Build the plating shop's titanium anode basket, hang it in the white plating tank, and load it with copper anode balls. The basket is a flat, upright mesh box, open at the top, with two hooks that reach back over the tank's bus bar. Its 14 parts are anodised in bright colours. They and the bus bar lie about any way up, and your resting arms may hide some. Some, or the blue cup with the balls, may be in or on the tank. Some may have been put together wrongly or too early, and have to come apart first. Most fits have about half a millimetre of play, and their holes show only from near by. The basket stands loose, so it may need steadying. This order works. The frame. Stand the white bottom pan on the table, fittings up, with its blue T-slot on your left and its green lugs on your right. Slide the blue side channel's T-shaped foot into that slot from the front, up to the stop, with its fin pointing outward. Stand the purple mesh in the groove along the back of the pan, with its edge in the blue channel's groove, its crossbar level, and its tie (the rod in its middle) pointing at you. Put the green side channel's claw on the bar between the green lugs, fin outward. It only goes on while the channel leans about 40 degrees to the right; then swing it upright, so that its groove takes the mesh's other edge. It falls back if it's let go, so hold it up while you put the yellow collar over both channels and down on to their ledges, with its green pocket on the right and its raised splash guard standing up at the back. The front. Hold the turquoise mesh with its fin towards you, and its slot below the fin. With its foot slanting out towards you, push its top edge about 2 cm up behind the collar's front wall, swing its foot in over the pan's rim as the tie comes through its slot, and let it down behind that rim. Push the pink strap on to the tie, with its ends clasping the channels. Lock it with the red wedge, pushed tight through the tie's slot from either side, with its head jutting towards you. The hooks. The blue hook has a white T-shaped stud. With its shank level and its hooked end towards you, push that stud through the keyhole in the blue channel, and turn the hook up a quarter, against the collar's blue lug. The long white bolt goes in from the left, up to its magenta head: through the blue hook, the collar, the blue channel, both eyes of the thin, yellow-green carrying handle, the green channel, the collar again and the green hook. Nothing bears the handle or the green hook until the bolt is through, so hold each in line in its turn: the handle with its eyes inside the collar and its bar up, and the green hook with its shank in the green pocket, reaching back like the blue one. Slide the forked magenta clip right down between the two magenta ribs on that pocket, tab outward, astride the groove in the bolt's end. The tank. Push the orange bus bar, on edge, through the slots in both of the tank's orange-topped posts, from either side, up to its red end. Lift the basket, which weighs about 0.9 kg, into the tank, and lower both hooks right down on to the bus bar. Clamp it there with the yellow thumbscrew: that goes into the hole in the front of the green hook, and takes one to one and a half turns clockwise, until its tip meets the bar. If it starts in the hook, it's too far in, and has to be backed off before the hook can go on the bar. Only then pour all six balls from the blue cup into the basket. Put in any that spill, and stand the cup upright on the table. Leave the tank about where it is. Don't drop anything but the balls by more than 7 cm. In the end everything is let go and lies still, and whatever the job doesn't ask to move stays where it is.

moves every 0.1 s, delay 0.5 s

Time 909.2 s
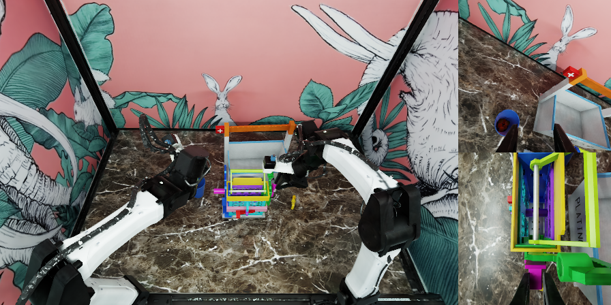C550 R542683370448585497499503600013 L472661381497546589586456526035

R502508501500501496490
R502508501500501496490
R502508501500501496490
R502507501500501496490
R502506501500501497490
R502504501
R502503500
R501502500
R501501500
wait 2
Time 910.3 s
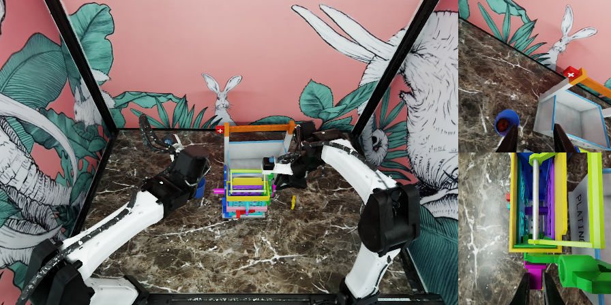C550 R542684370450587498500503600013 L472661381497546589586456526035

hold
R501500500500500500524
R501500500500500500524
R501500500500500500519
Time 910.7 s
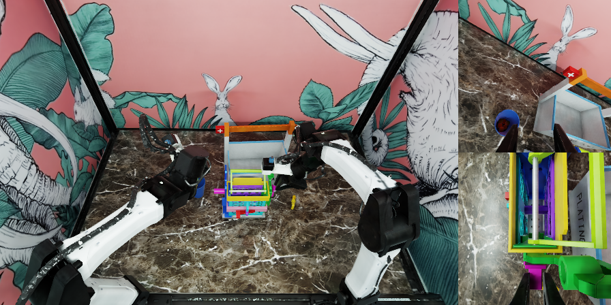C550 R542685370451587498500503600013 L472661381497546589586456526035

hold
hold
hold
hold
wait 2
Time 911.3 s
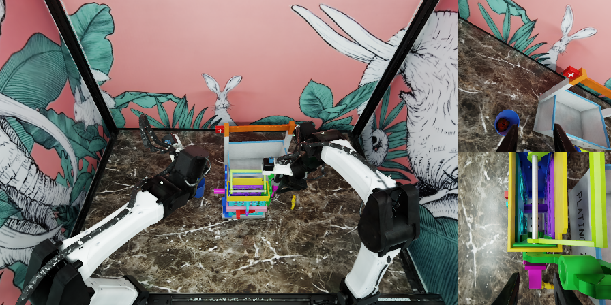C550 R542685370451587498500503600035 L472661381497546589586456526035

hold
R501497499 L489506499494502506500
R502494499 L477512499489504512500
R504491499 L467516497485506517500
R505488500 L466519494482509519500
R505484502 L480515493486509514500
R504482504 L493510494491508509500
R504480504 L502506495495506505500
R504479503502499500500 L504503497497504503500
R503476503503499499500 L503501498499503502500
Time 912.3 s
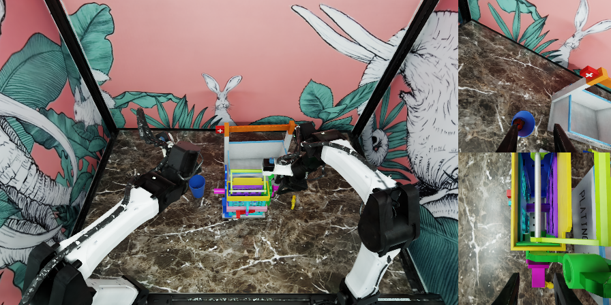C550 R543685369452587496501505600035 L464664381492554584590467530035

R502474503503499498500 L503499499
R500470504504499497496 L503499499
R498467504505499495500 L502499500
R492471506508499491494
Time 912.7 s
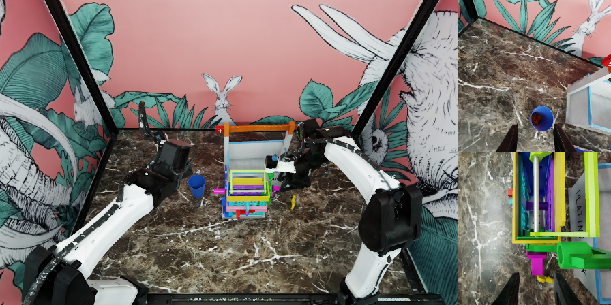C550 R544681369452587497501504600035 L459667380491561579593477528035

R484479507510498488500
R481491508511500487500
R482498513513502487500
R484501517515504489500
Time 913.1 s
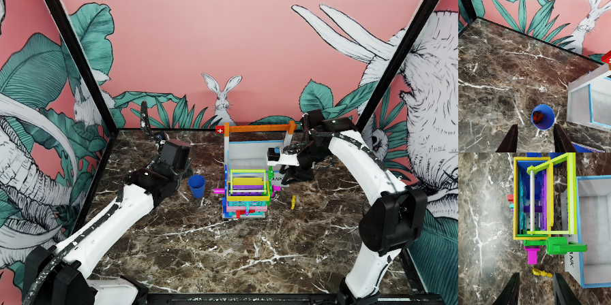C550 R545671371452588502501498600034 L460667380492561579594479526035

R483498522518505491500
R481495522519506493500
R480492522520506495500
R479490521521506497500
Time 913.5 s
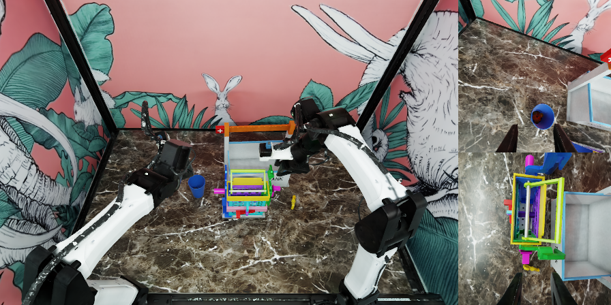C550 R538663371459591509495488599029 L460667380492561579594479526035

R479489520521506499500
R481492519521507501500
R482495519520507502500
R487493518516506503500
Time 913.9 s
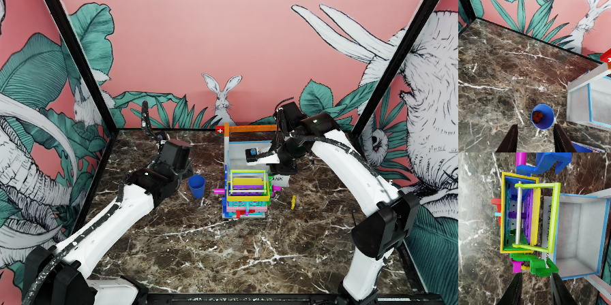C550 R532665373469593520493477597029 L460667380492561579594479526035

R488493518515505504500
R490493517514505505500
R490496514512504504500
R491491512511503504500
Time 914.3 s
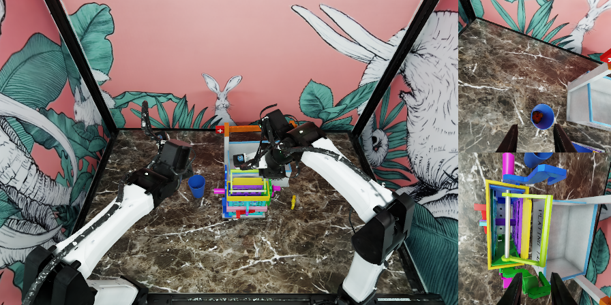C550 R526668374474591532493465593029 L460667380492561579594479526035

R491488512511503505500
R492489511511503505500
R492491510510502505500
R491491510510502505500
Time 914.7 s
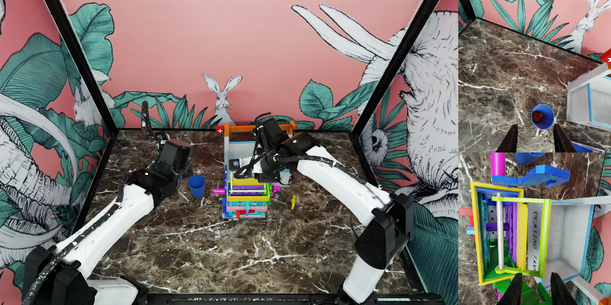C550 R524672375476589539495459591029 L460667380492561579594479526035

R491490510510502505500
R492487509510503504500
R493484509509503504500
R494482510508502504500
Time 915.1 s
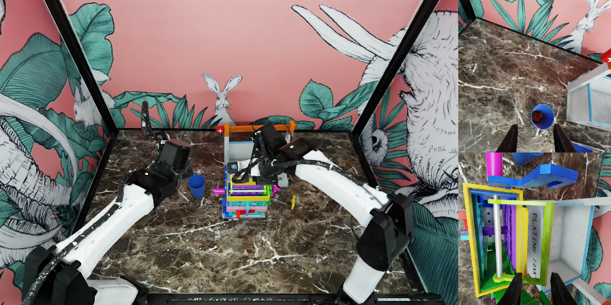C550 R523675376476588542496456590029 L460667380492561579594479526035

R495482510508502505500
R495483509508502504500
R495483509508502504500
R497485507506502504500
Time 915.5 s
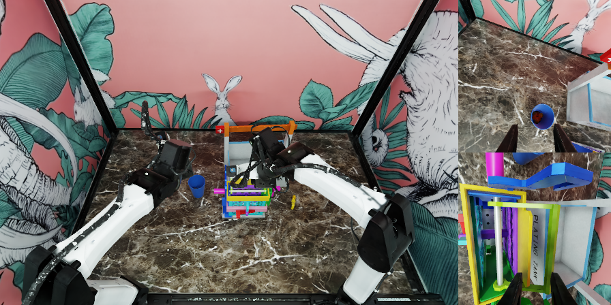C550 R522677376476587543496454589029 L460667380492561579594479526035

R497490505504501503500
R498495503
R499498502
hold
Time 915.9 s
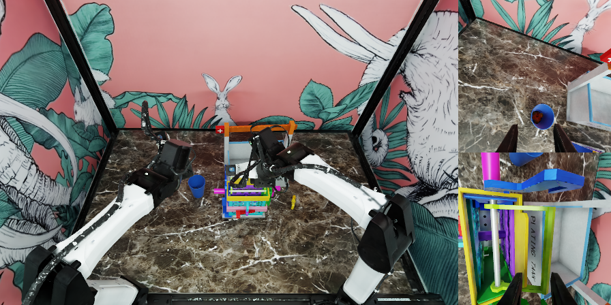C550 R522676377475585546497452588029 L460667380492561579594479526035

hold
hold
R497507505501500500494
R495512508502500500494
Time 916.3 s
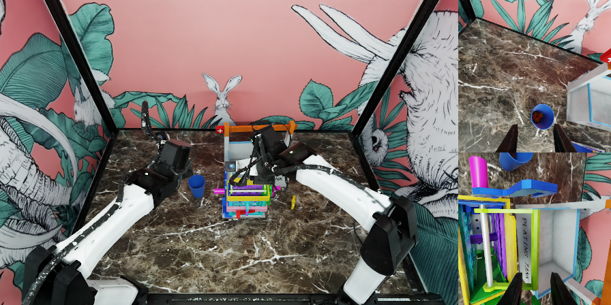C550 R521673378473582550499448585029 L460667380492561579594479526035

R496514508
R496519508
R496520508
R496522509
R497523507498499498500
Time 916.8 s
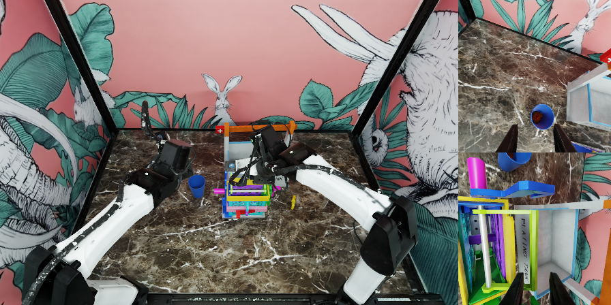C550 R521672379473582551500447585025 L460667380492561579594479526035

R498524506497499498500
R499523506497499498500
R498523506497499497500
R497524506497499497500
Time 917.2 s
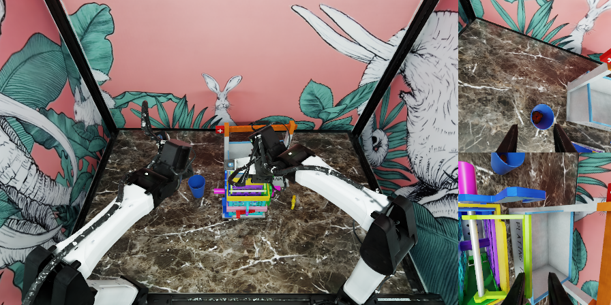C550 R519673381471579553501444583024 L460667380492561579594479526035

R498523505497499497500
R500520504497499497500
R501518503497499498500
R501517502497499498500
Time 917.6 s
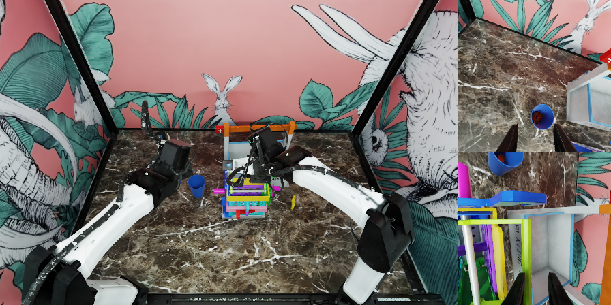C550 R518675382471579554502444583024 L460667380492561579594479526035

R501518501497499497500
R501518501497499497500
R501516501497499497500
R501510500
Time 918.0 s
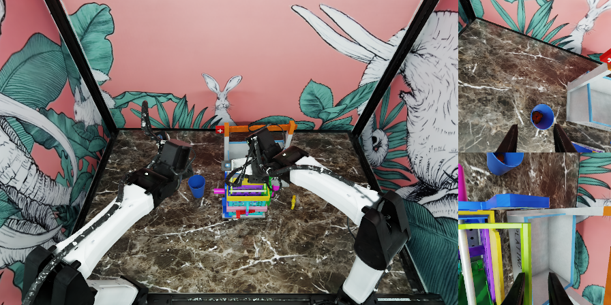C550 R517677383471579554501444583024 L460667380492561579594479526035

R501503501
R501499500
hold
hold
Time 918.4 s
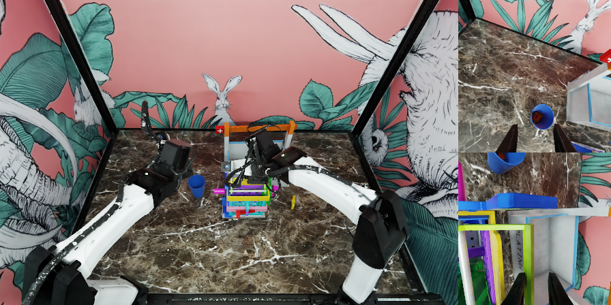C550 R517679383472580553500445584024 L460667380492561579594479526035

R501499499
R501498499
R501498499500500500477
R501498499500500500477
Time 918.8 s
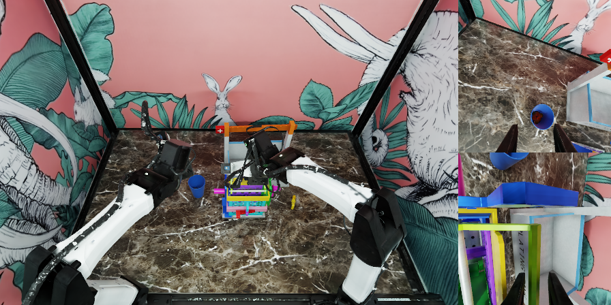C550 R518681383473581552499446584024 L460667380492561579594479526035

R501498499500500500491
R501498500501500500491
R501498500501500500491
R501498500
R501498500
R501498500
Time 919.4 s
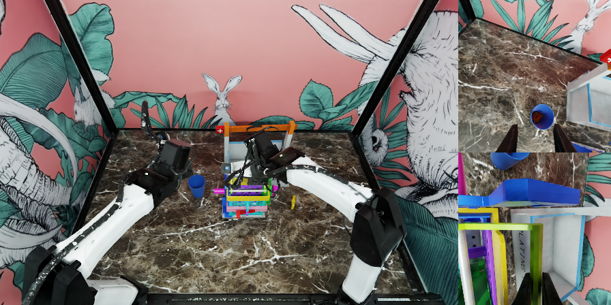C550 R518681383473581551499447585010 L460667380492561579594479526035

R500498500
R500498500
R500498500
R500498500
R500498500
R500498500
R500498500
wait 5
R500495497507500500491
R500492495514500500491
R500489494521501500491
R499488495523501499491
R499488495524502499491
R499488495524502499491
R499488495525502499491
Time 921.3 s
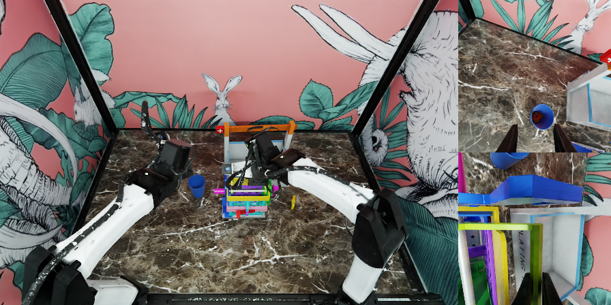C550 R518681383472580554499444583010 L460667380492561579594479526035

R499488495525502499491
R499489494525502499491
R499489493525502500491
R499489492525502500491
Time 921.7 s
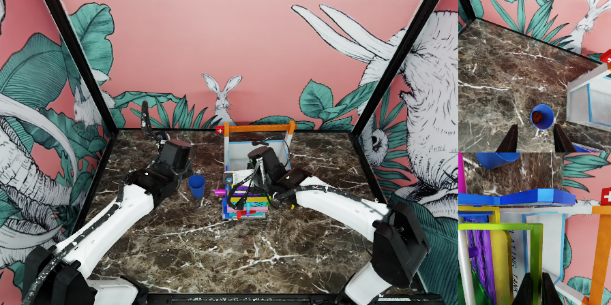C550 R519678379471565570499427568010 L460667380492561579594479526035

R499489492525502500491
R499490493523503499491
R499491494520503500491
R499491495518503500491
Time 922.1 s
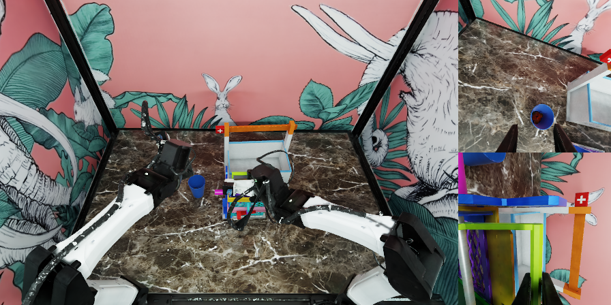C550 R519676375471546584500412548010 L460667380492561579594479526035

R499492496518503500491
R499485496519503500491
R500478494521503501491
R500466497517503501491
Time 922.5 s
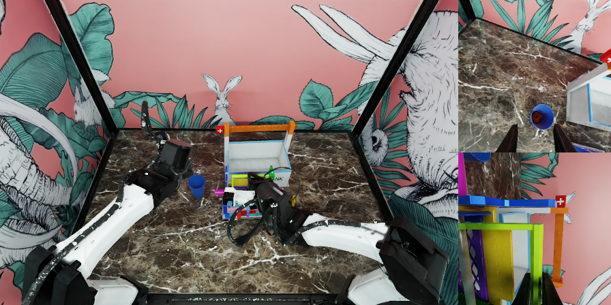C550 R519674371471526592500404527010 L460667380492561579594479526035

R501455499513503501491
R503444501510503502491
R505434501510503503491
R505424503510502505491
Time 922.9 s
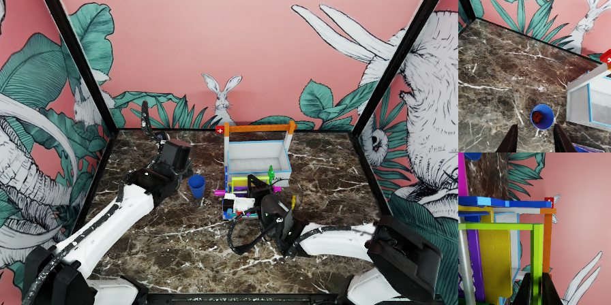C550 R519674369470512595499401512010 L460667380492561579594479526035

R503428504511503509491
R502419505513502513491
R500421506514502517491
R499421506515502519491
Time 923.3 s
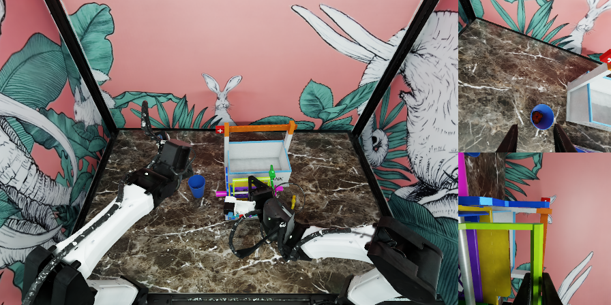C550 R519672367470511595493401509010 L460667380492561579594479526035

R498423506516502520491
R497423505517502521491
R497422506517502522491
R497422506517502522491
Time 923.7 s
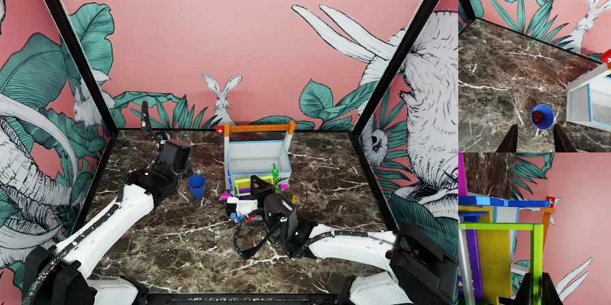C550 R521670366471518594482403514010 L460667380492561579594479526035

R497425505517502521491
R501422504516501520491
R505425503513501517491
R508430502510501513491
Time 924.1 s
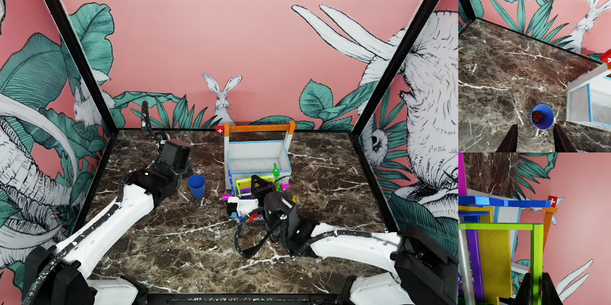C550 R521670366472520594480403515010 L460667380492561579594479526035

R508437501507500510491
R507446500505499507491
R505452500504498506491
R501467500503497505491
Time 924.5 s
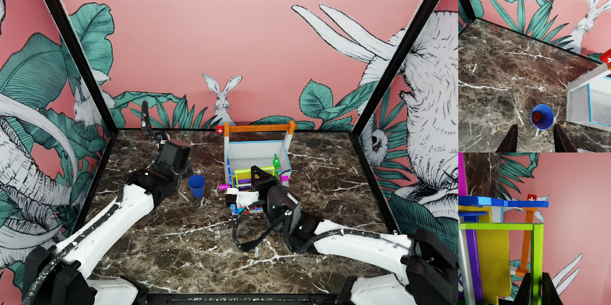C550 R520657367470511595489401508010 L460667380492561579594479526035

R497477500503497505491
R494485500504496506491
R493486500504497506491
R493483501505497508491
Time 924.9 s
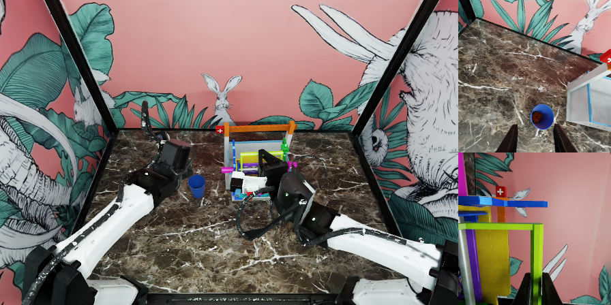C550 R524640368472504596494400503010 L460667380492561579594479526035

R493482501506497509491
R494481501506497509491
R495482501506498509491
R497482502505499508491
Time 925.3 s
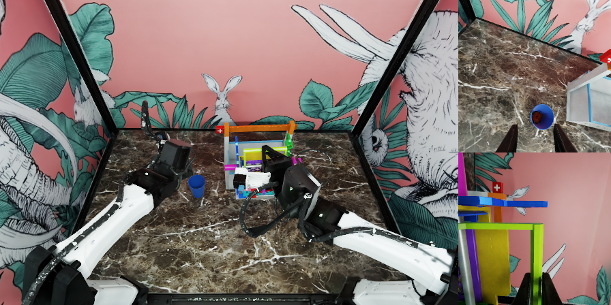C550 R526637368472507596492400505010 L460667380492561579594479526035

R498484502505500508491
R499487502504501506491
R499489502504501506491
R500490501503501505491
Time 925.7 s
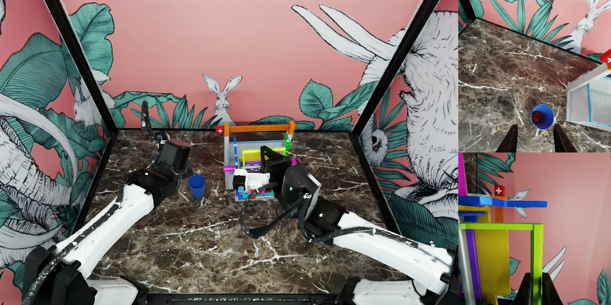C550 R525637367470507595492400505010 L460667380492561579594479526035

R501488501504501505491
R501487500504501505491
R501487500504501505491
R502487500504501505491
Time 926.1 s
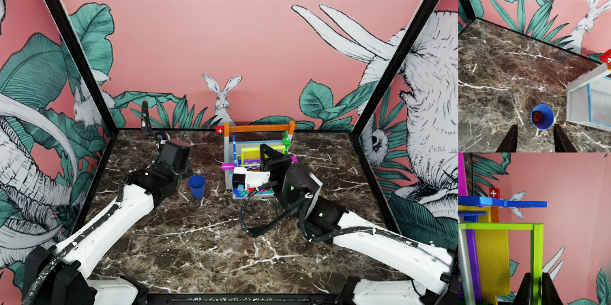C550 R524636368469505595494400503010 L460667380492561579594479526035

R503487510504500505491
R504488521504500505491
R504489529504500505491
R502490531504498505491
R499490530505496506491
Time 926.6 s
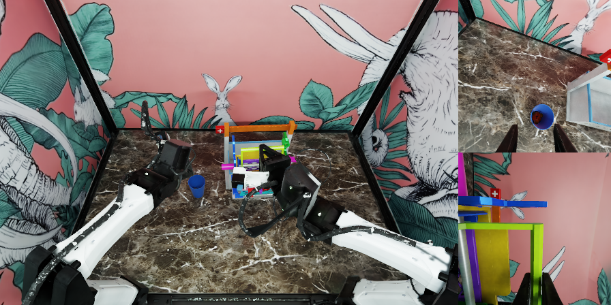C550 R524636368469505595494400504010 L460667380492561579594479526035

R498487529505495506491
R497484528506495507491
R497482527507495507491
R497481527507495507491
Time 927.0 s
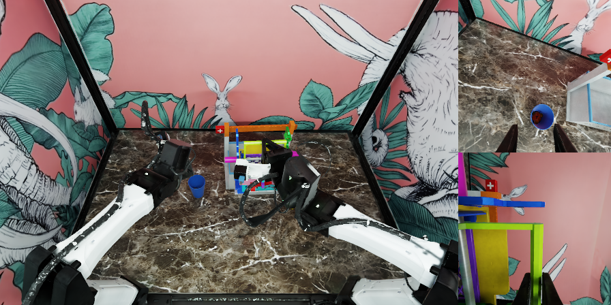C550 R526637375473506596494400505010 L460667380492561579594479526035

R497481527508495507491
R498480528508495507491
R500479528508496507491
R500478526508496507491
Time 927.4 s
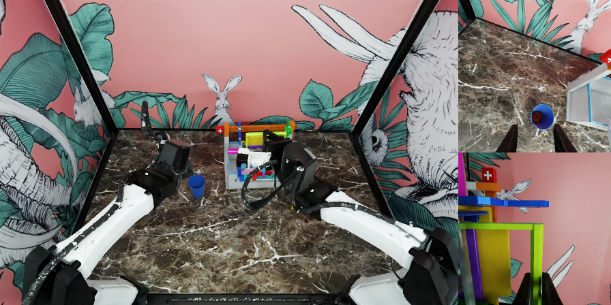C550 R528640386474508596494400507010 L460667380492561579594479526035

R499476521509496507491
R497475516509495507491
R496475508509495507491
R496475506509496506491
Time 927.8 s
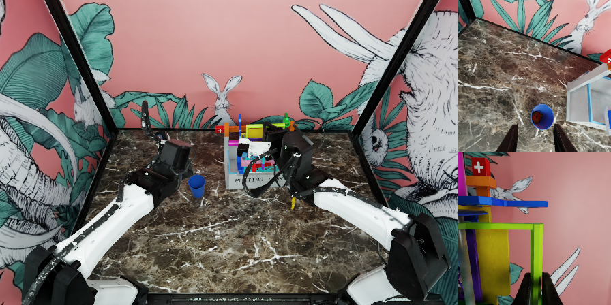C550 R529642397473509596496400508010 L460667380492561579594479526035

R496475506509496506491
R497474507509497506491
R499475508509497506491
R500475507509498506491
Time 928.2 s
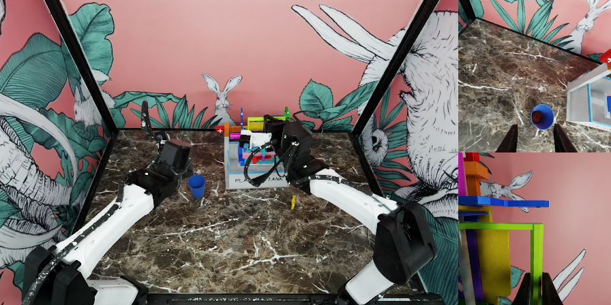C550 R531643405473510596497400509010 L460667380492561579594479526035

R500475507509498506491
R499475505509498506491
R499474502509497506491
R498474499509497506491
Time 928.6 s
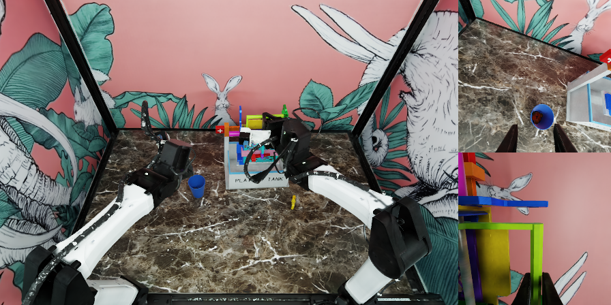C550 R530643408471510595497400509010 L460667380492561579594479526035

R498473498510497506491
R498473498510497506491
R498473498510498506491
R498474498509498505491
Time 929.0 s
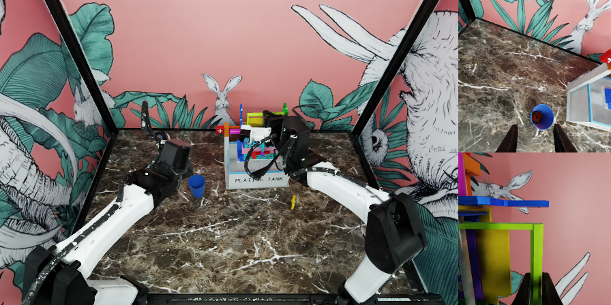C550 R531643411471510595498400510010 L460667380492561579594479526035

R499474498509499505491
R500475498509499505491
R501476498509500505491
R501476498509500505491
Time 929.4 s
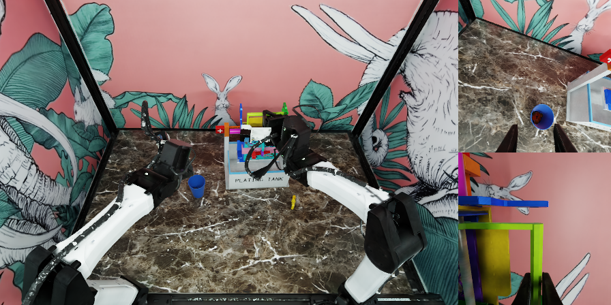C550 R531643411470510595498400509010 L460667380492561579594479526035

R501476499509500504491
R501476499509500504491
R502477499509501504491
R502477499509501504491
